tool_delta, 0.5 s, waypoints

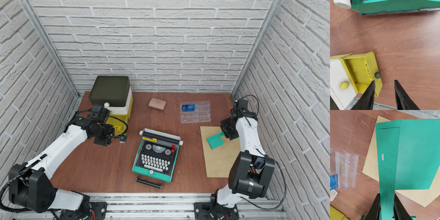R 330 757 461, 1 96 30, 38 27 -88, 20. L -267 758 424, 15 94 30, -21 32 -92, 36. Camera 905, 1 78 63, 100 -1 0

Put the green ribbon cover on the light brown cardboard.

R524512609501500547485 L501520491484493524499
